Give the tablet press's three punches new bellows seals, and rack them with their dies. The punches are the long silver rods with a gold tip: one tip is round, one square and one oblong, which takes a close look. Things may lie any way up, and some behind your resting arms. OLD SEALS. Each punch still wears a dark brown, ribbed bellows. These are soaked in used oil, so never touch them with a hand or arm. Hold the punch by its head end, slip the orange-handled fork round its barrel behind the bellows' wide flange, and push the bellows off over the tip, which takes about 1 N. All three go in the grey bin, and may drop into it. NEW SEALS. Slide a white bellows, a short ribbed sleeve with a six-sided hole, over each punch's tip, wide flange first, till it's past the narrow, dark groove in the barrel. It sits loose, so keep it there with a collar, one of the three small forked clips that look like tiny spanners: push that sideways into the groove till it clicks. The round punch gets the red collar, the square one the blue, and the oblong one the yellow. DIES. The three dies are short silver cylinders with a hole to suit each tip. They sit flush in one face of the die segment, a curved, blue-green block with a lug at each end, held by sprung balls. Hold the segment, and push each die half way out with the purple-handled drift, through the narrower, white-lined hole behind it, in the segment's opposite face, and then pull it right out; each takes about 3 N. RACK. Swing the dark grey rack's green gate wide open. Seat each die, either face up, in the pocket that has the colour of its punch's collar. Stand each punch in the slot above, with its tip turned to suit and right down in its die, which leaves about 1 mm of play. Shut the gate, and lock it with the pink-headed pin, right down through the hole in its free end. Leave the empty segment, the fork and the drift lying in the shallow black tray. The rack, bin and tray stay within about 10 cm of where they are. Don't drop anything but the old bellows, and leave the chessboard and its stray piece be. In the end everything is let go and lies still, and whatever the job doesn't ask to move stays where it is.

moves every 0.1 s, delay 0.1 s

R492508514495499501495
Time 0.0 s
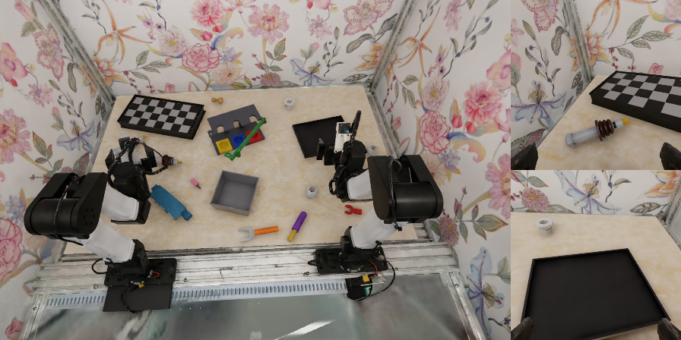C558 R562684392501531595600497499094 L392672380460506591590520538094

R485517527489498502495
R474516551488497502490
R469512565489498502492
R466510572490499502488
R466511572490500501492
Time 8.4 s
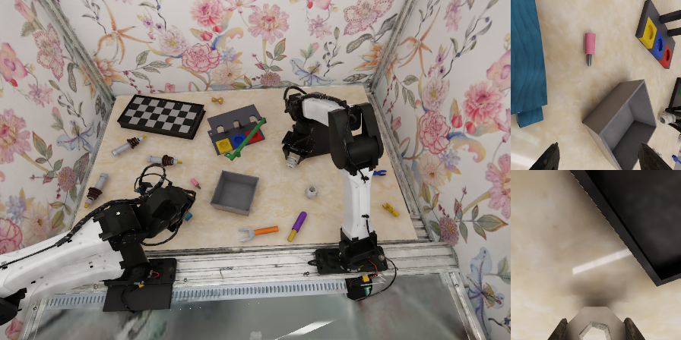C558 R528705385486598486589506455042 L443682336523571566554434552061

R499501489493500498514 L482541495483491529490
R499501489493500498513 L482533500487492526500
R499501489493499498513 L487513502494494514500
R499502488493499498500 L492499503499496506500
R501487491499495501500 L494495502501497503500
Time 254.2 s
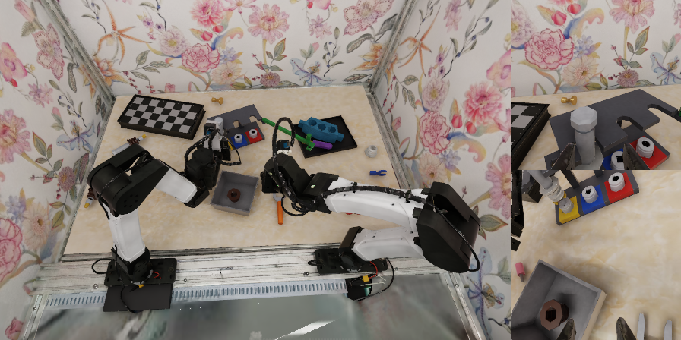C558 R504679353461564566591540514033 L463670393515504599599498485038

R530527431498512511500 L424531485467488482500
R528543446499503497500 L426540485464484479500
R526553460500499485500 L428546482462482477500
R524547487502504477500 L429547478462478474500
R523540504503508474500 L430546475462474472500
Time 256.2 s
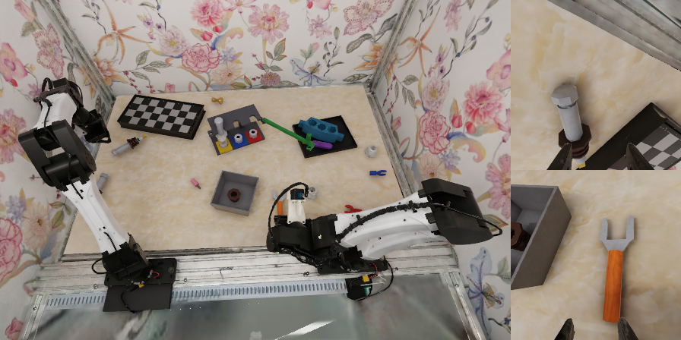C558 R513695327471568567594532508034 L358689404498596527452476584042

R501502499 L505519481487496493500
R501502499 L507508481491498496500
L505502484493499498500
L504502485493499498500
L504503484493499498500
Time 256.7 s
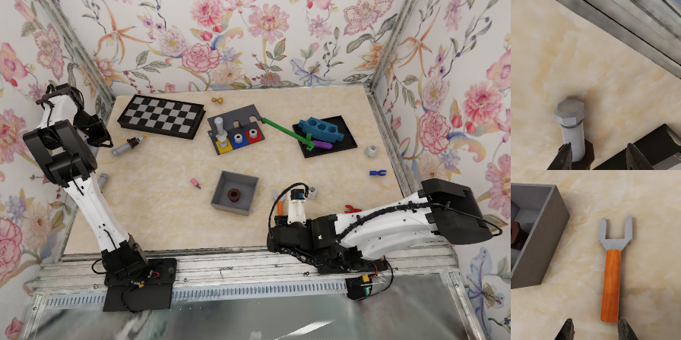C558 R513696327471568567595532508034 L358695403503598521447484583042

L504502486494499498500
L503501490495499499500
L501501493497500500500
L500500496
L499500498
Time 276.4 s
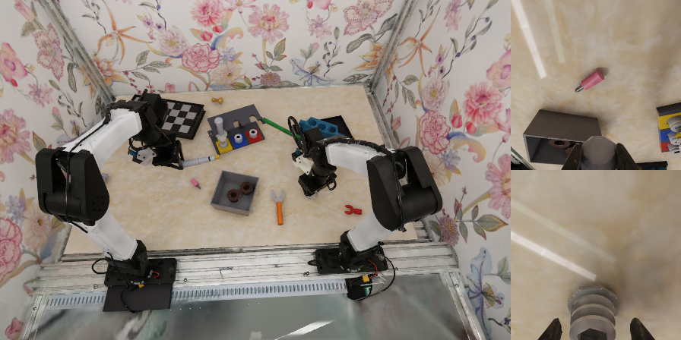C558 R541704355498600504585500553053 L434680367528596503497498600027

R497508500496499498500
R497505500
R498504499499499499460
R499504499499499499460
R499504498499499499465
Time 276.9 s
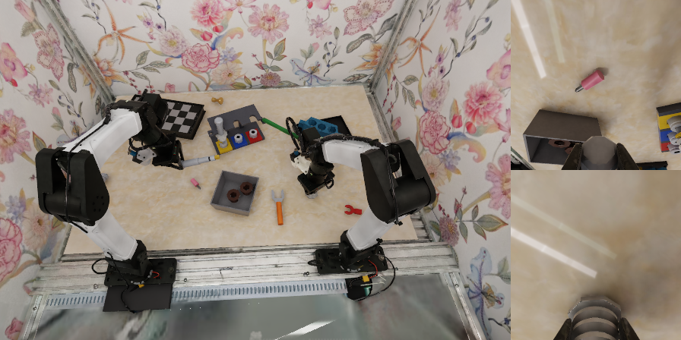C558 R541706355499600502585500553034 L434680367528596503497498600027

R499504497498499499468
R499504497498499499468
R499504498498499499468
R500504498
R500504498
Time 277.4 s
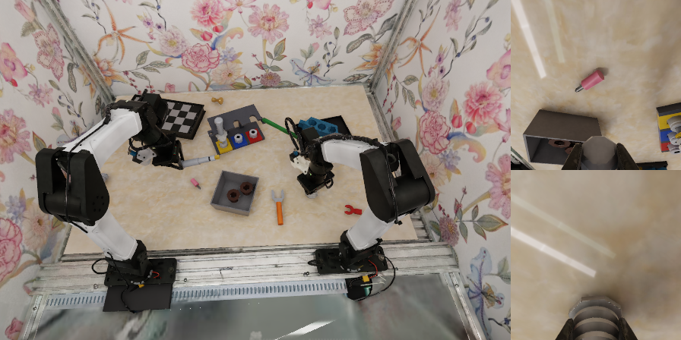C558 R541706356500600501584500553033 L434680367528596503497498600027

R500491498505500502490
R500478498512500505490
R500466499518500507490
R499457502522500508490
R499470502515500505490
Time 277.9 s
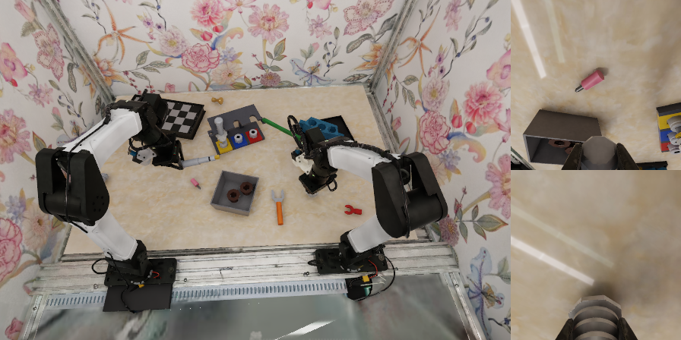C558 R541702355497600509584498554033 L434680367528596503497498600027

R501487499507500503490
R501499497
R502501497
R501500498
R501500498
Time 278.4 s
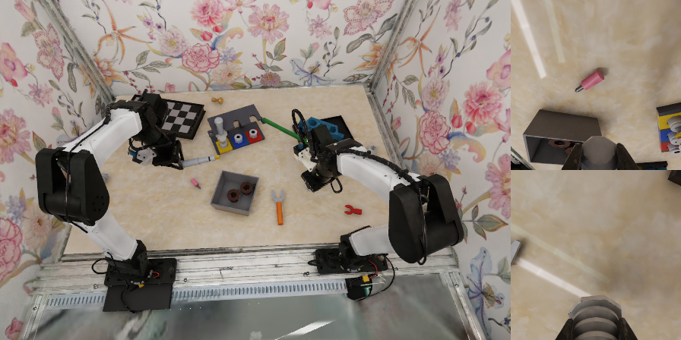C558 R540694356492597522584496553033 L434680367528596503497498600027

R501500499
hold
R500497501
R500497501
R500498501
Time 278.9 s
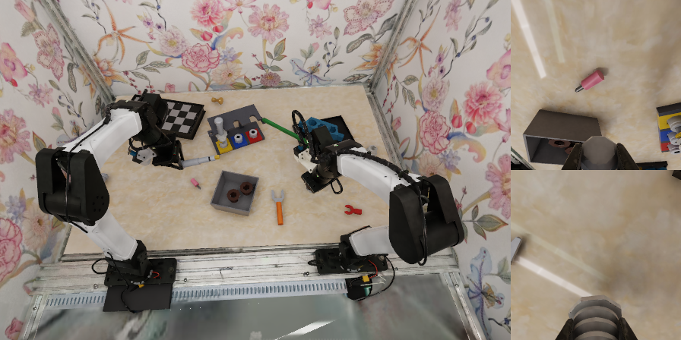C558 R540694355491597521584496554033 L434680367528596503497498600027

hold
hold
hold
R480488512511495512490
R459476525523490525490
R444462528532484534490
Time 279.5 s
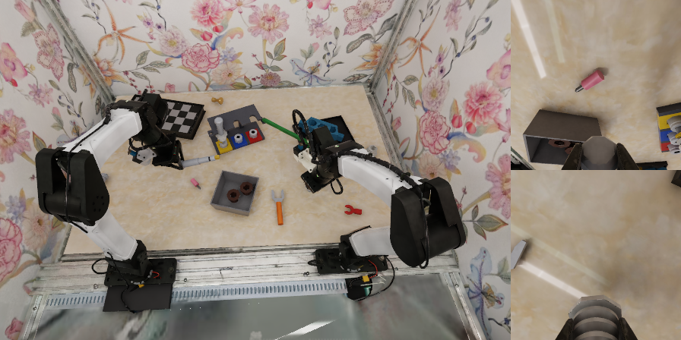C558 R539694355489597523584497554033 L434680367528596503497498600027

R435451529536479538490
R431446525536474538490
R427443522535469538490
R425443518533465536490
R425441516532462534490
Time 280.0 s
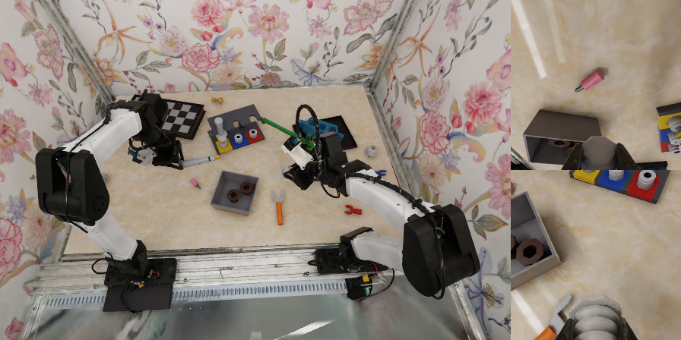C558 R520683361445570545569508572033 L434680367528596503497498600027

R428447514529462530490
R432452513527463527490
R435460515522467522490
R436466517519471518490
R443475512514477513490
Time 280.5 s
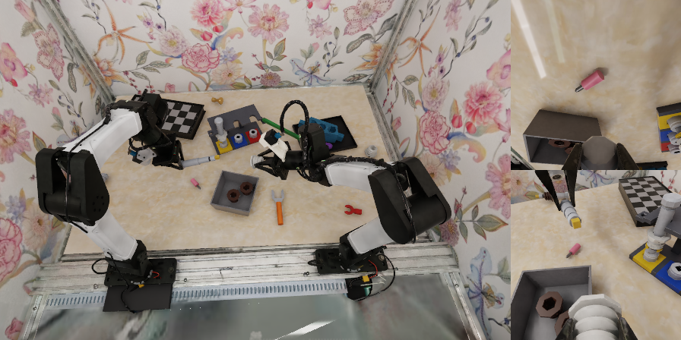C558 R495674366411538525531509595033 L434680367528596503497498600027

R450484506510482508490
R468487501507488506490
R481488501505493504490
R492490502504497503490
R494491503504498503490
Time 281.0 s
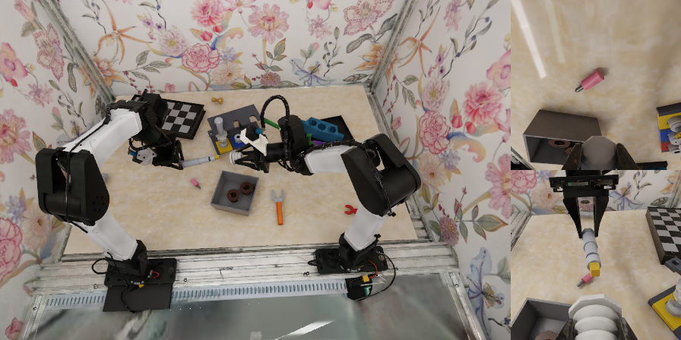C558 R479671368404528509510503599033 L434680367528596503497498600027

R494492503504498503490
R494492503503498503490
R494494503503498502490
R496496502
R498499500
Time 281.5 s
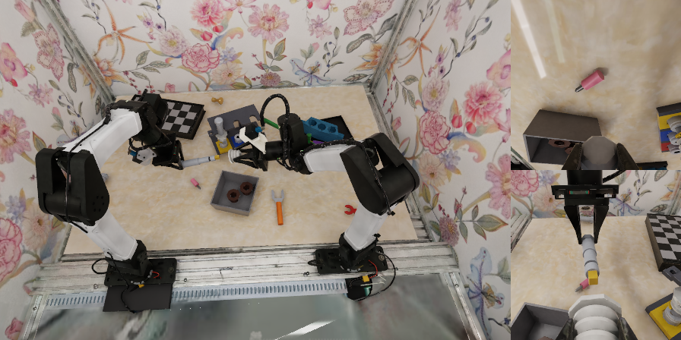C558 R478669369404525508508500600033 L434680367528596503497498600027

hold
hold
hold
R492499502501501502490
R484496504502501504490
R479500503502500504490
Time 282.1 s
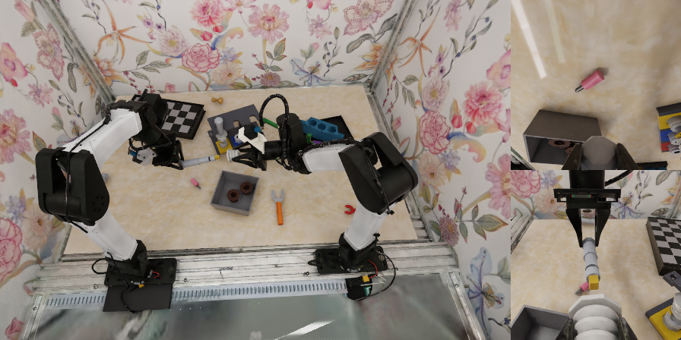C558 R477669368403524506506499600033 L434680367528596503497498600027

R479503504500500503490
R487502506
R495500507500503501490
R500497507500504501490
R501497507500504501490
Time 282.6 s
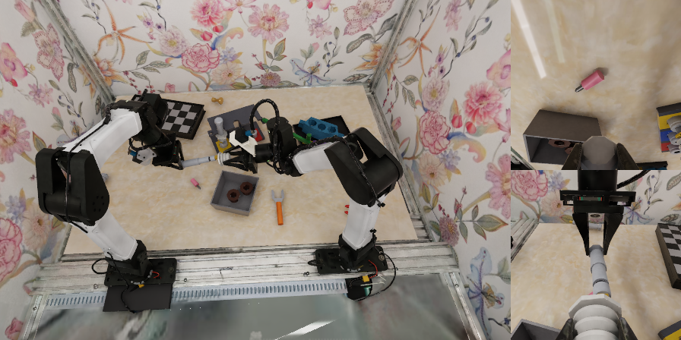C558 R470671367402521503502499600033 L434680367528596503497498600027

R501498507500504500490
R501499506499504500490
R501500505499503500490
R501499504
R501500502
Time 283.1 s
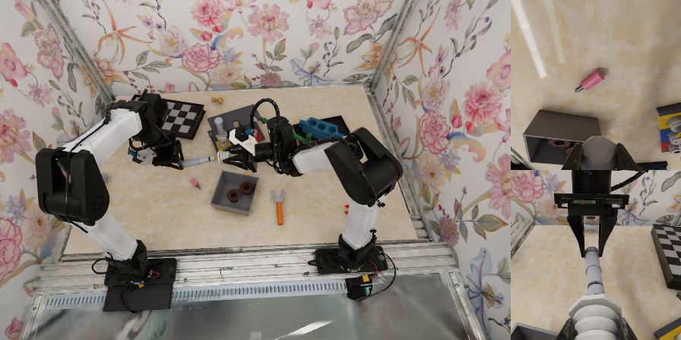C558 R470670368402520505505498600033 L434680367528596503497498600027

hold
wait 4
R499501500
R495502500
R491503500499498500490
R492502501
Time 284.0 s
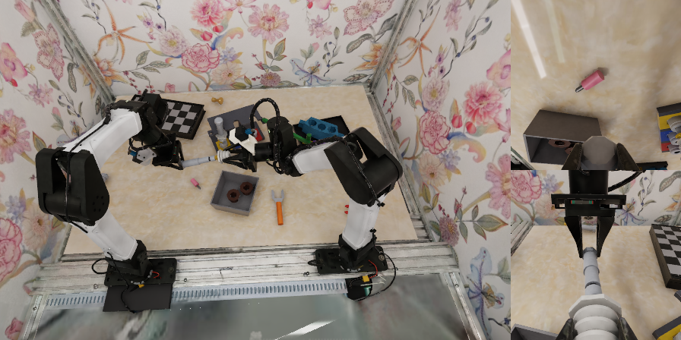C558 R470670369402520506506499600033 L434680367528596503497498600027

R493500500
R496500498
R497500498
R498500498
R498500498
R498500498
R498500498
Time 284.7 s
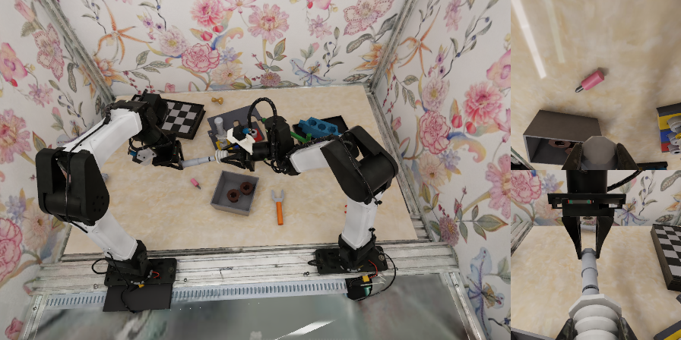C558 R468671369402520505505499600033 L434680367527596503497498600027

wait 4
R499501499
R497502499
R497502499
R498501499
R496500500500499500490
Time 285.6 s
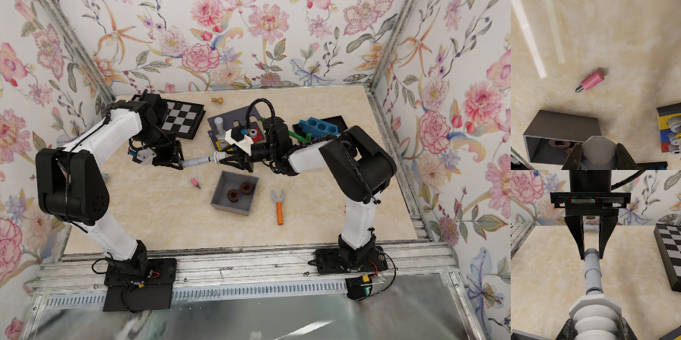C558 R467671369402521504504500600033 L434680367527596503497498600027

R493501501
R490502501501498500490
R489504500
R493502500
R496500501
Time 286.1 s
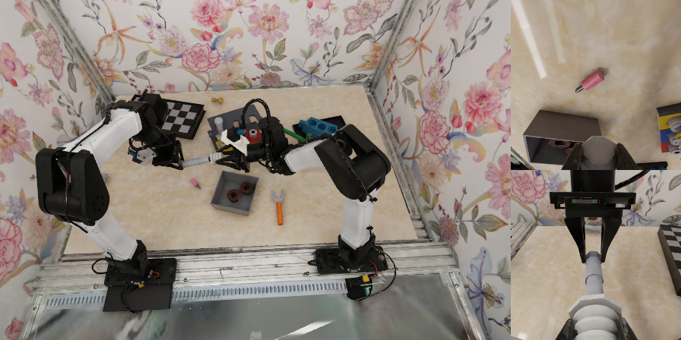C558 R464672369402520502502500600033 L434680367527596503497498600027

R499500501
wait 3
R493502501500499500490
R486504501500497500490
R480506501500496500490
R479506500500496500490
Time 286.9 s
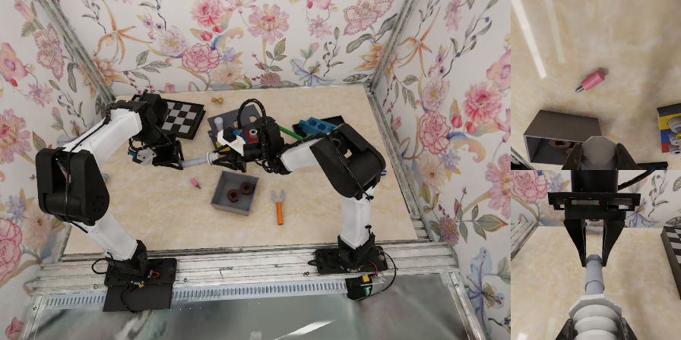C558 R461673369402520500500500600033 L434680367527596503497498600027

R479505500500496500490
R480506500500497500490
R487504500
R495502500
hold
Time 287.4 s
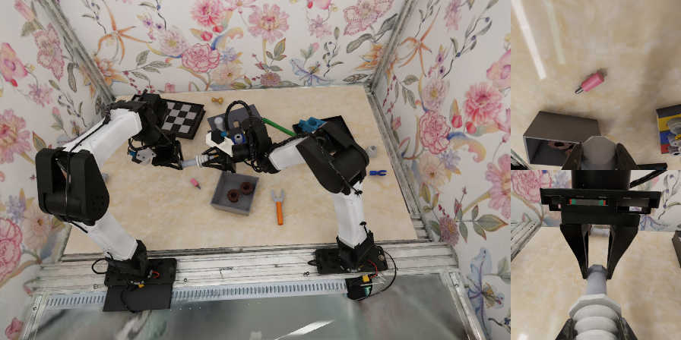C558 R453675369402520495495499600033 L434680367527596503497498600027

L502499500
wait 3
R499501500
R497501500
R497501500500499500515
R497501500500499500515
R498501499500499500514
R500502499
R501503499 L498500501
